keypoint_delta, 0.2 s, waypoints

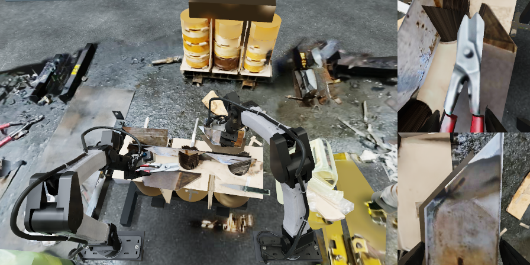R 91 831 533, -24 95 19, 19 -15 97, 83. L -229 827 384, 62 77 17, 14 10 -98, 48. Camera 889, -2 83 56, 100 3 0

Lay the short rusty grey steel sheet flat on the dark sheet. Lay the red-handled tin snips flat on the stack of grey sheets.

R498528495508496491502512473 L505533493506490505511505459
